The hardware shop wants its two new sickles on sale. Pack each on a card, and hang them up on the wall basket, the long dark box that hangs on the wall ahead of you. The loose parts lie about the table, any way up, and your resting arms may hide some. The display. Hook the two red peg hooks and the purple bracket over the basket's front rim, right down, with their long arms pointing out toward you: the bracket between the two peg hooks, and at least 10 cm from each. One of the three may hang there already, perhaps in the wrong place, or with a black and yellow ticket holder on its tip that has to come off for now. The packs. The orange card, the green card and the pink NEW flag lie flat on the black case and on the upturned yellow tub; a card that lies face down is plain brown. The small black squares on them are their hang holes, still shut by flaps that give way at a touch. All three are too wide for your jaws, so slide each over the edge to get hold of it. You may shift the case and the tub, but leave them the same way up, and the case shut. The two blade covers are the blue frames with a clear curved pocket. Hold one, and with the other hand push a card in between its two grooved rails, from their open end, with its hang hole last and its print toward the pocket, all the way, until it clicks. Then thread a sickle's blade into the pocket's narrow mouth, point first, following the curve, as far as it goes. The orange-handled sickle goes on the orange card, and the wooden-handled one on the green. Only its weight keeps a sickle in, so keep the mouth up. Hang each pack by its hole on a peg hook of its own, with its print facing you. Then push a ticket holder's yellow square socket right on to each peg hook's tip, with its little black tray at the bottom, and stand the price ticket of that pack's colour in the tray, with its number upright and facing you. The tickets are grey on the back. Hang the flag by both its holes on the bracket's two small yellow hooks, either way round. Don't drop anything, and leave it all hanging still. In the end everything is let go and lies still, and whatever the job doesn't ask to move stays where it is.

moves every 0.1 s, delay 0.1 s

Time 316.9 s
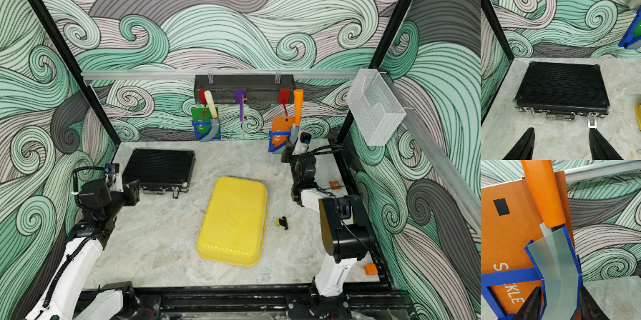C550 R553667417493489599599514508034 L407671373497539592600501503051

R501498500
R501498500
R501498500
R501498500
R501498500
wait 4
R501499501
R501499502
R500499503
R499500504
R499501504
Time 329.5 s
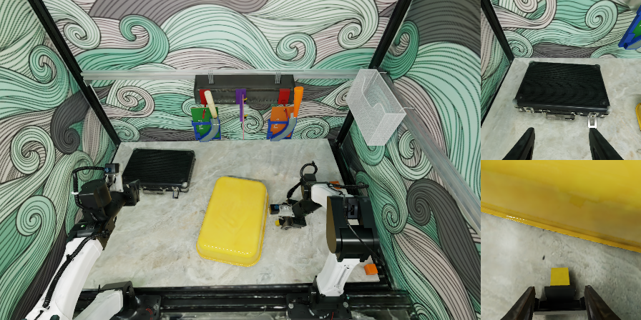C550 R540722360445583494489500599047 L407671373497539592600501503051

hold
hold
hold
hold
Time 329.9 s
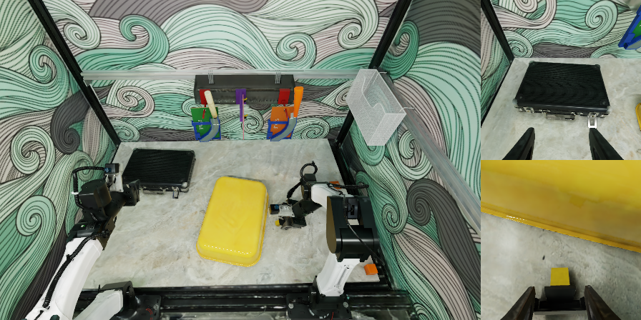C550 R540722360445583494489500599047 L407671373497539592600501503051

hold
hold
hold
hold
hold
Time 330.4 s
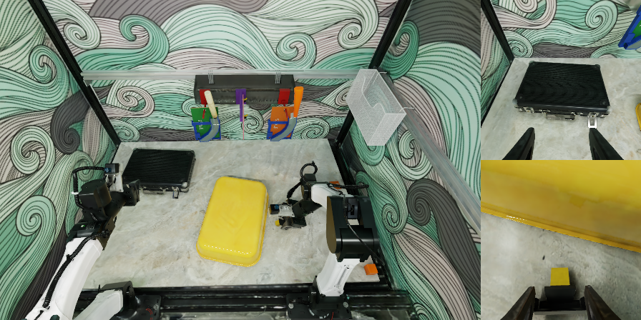C550 R540722360445583494489500599047 L407671373497539592600501503051

hold
hold
hold
hold
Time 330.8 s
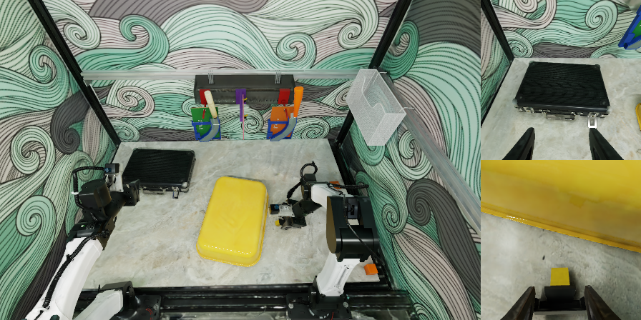C550 R540722360445583494489500599047 L407671373497539592600501503051

hold
hold
hold
hold
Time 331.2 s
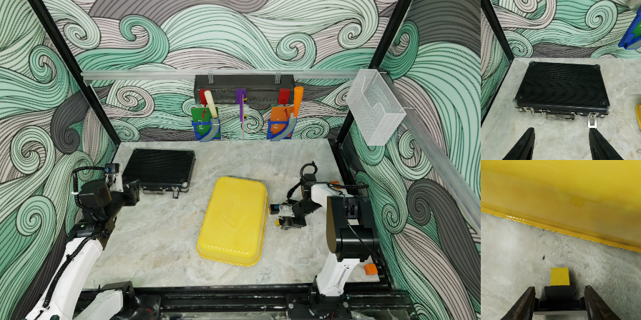C550 R540722360445583494489500599047 L407671373497539592600501503051

hold
hold
hold
hold
hold
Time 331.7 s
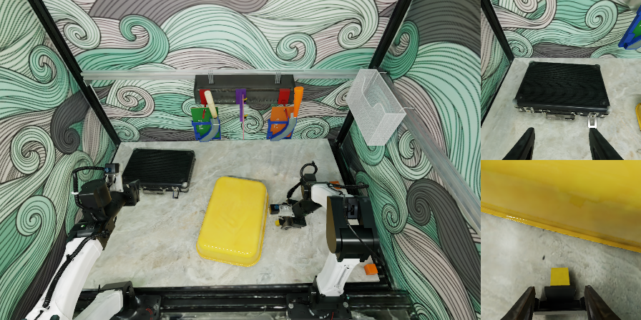C550 R540722360445583494489500599047 L407671373497539592600501503051

hold
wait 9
R500501500500500500460
R500500500500500500460
R500500500500500500472
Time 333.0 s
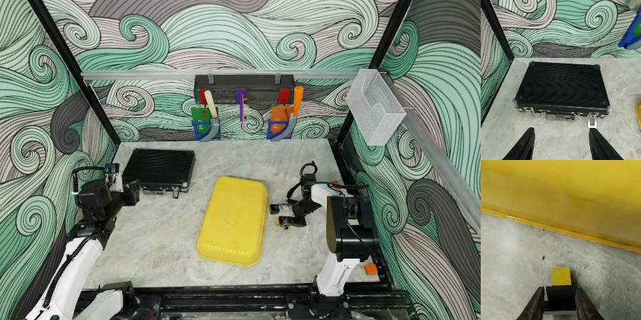C550 R540722360445583494489500599028 L407671373497539592600501503052

R500500500500500500472
R500500500500500500472
R500485500
R500471500
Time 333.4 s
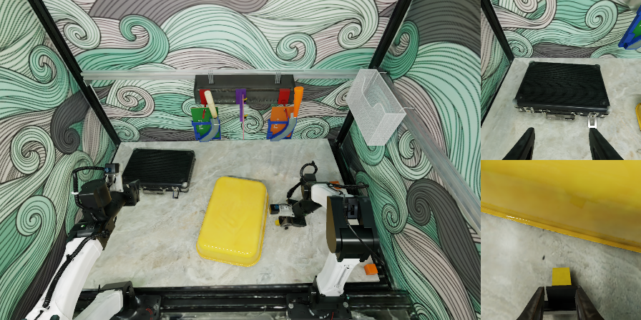C550 R540722360445583493489501599028 L407671373497539592600501503052

R501455507503506502490
R502444512505513504490
R502440519508522508490
R502441526509529512490
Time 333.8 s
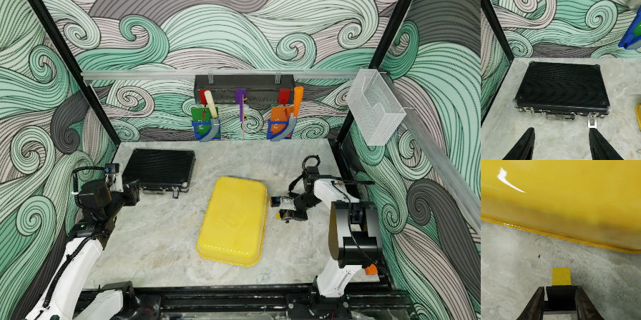C550 R540710363444583500495497600028 L407671373497539592600501503052

R502443531509533514490
R501443538511535515490
R501440543513536516490
R501437546515537516490
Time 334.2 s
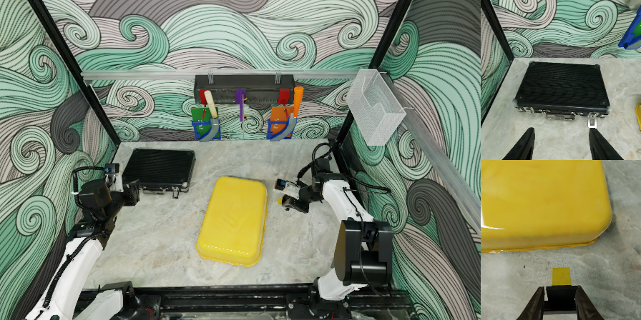C550 R542694371439575527531491595028 L407671373497539592600501503052

R502435547517537516490
R503434547517538516490
R505434547517539515490
R508433548517540514490
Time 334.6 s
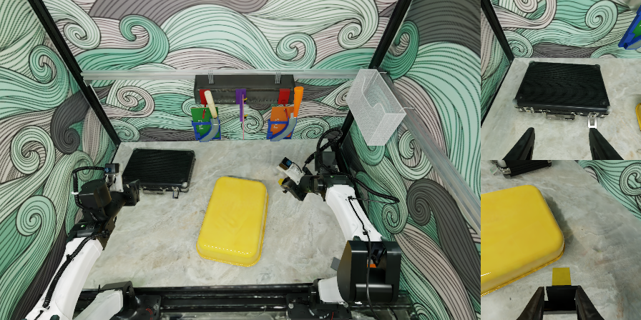C550 R542679381443562554562489577028 L407671373497539592600501503052

R511430549518541514490
R513423550521542514490
R515420549522543514490
R517419547522544515490
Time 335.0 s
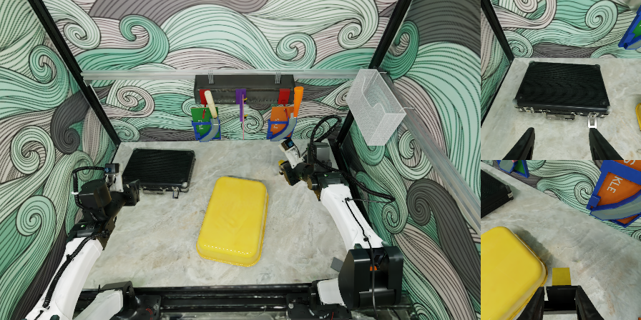C550 R541665391460551576586491550028 L407671373497539592600501503052

R518423547521543515490
R520431545520542515490
R521449545517533511490
R521462544514525508490
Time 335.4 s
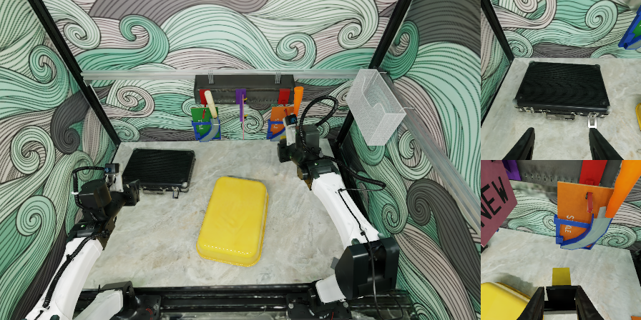C550 R542649403483538591598497519028 L407671373497539592600501503052

R518472531512517505490
R513475518511511503490
R511474508511508502490
R510471506511506502490
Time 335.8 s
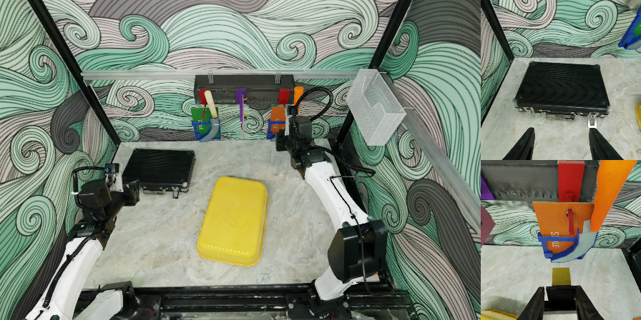C550 R543650409491538592599499510028 L407671373497539592600501503052

R509471506511506502490
R509471506511506502490
R508474505511505501490
R506479504509503501490
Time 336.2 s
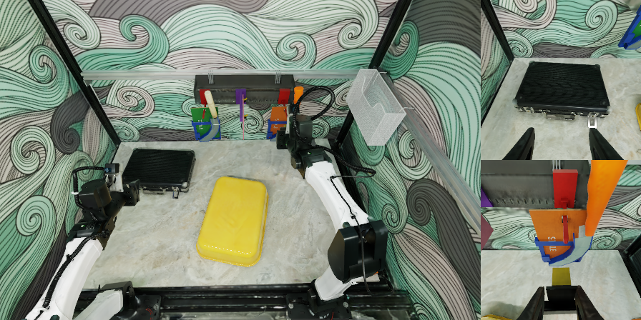C550 R545647410494534594600500506028 L407671373497539592600501503052

R504485502506502501490
R501490500504501501490
R500493498
R499495498
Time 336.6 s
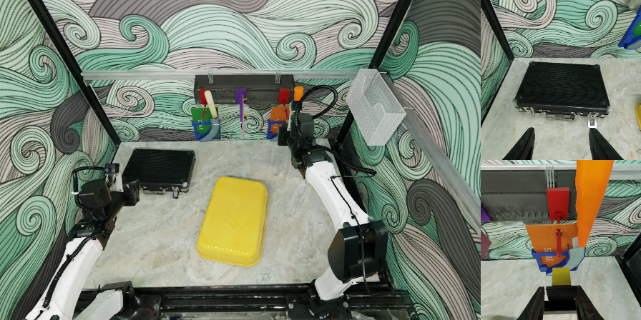C550 R546644412496529596600500504028 L407671373497539592600501503052

R499497497
R499499497
R499500498
R498502499
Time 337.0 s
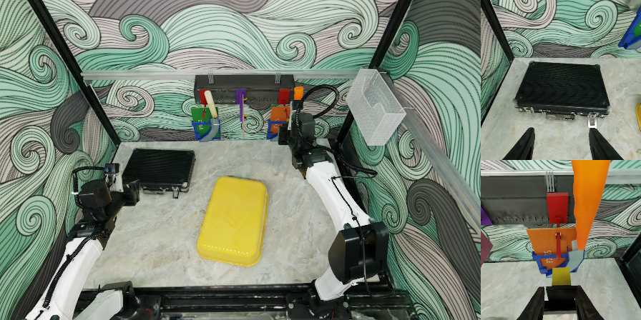C550 R546642411496527596600500504028 L407671373497539592600501503052

R498504500
R498504500
R499504500
R499504500
R499504500
R499504500
R499504500
R499504500
R499504500
R499504503497499499490
R498503506496499498490
R497502508495499498490
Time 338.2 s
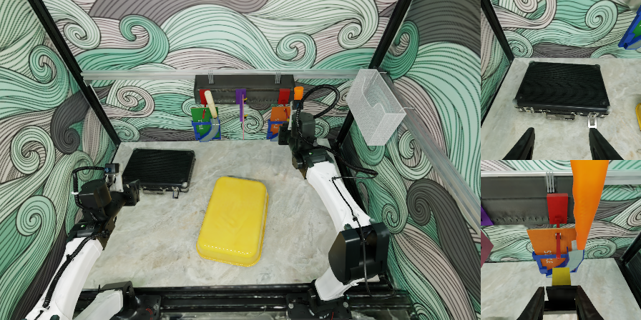C550 R546642411496529596600500504028 L407671373497539592600501503052

R496501512495500497490
R497504512494500497490
R498507512493500497490
R499508508494500497490
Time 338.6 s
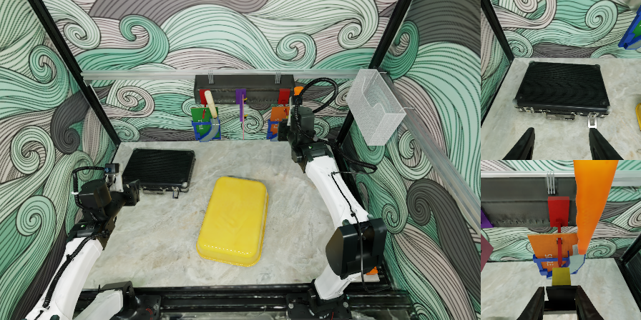C550 R545640414496532595600500504028 L407671373497539592600501503052

R499508506495500497490
R500507504497500497490
R500505504498500498490
R500505505
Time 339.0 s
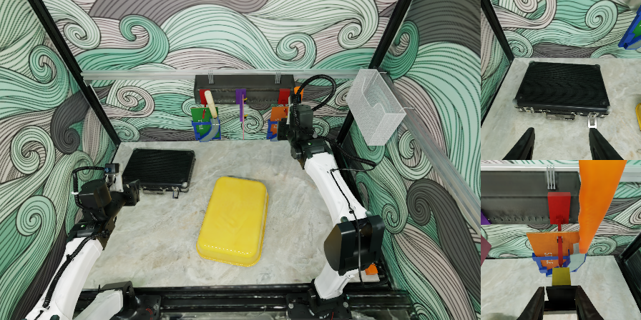C550 R545641414497534594600499504028 L407671373497539592600501503052

R500504505
R500504504
R500502503
hold
